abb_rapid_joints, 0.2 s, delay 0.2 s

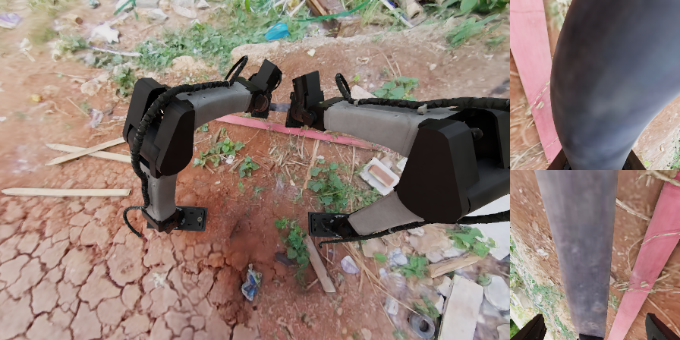R joints 25 110 65 -8 10 113, 438 -120 174, 62 10 -78, -79 5 -62, 78. L joints -36 131 97 -23 -9 -115, 467 -10 156, 53 -18 -83, 83 -10 55, 33. Camera 65 11 683, 23 1 -97, 4 -100 0
T_ROB_R: MoveAbsJ [25.4,109.7,65.1,-8.0,10.2,112.7], vmax, fine, tool0;
T_ROB_R: g_MoveTo 77.9;
T_ROB_L: MoveAbsJ [-35.9,130.6,96.6,-23.4,-9.5,-114.5], vmax, fine, tool0;
T_ROB_L: g_MoveTo 33.4;

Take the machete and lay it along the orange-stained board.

T_ROB_R: MoveAbsJ [24.3,115.6,68.3,-3.2,7.7,111.6], vmax, fine, tool0;
T_ROB_R: g_MoveTo 78.7;
T_ROB_L: MoveAbsJ [-36.0,130.2,96.4,-23.3,-9.5,-114.6], vmax, fine, tool0;
T_ROB_L: g_MoveTo 0.0;
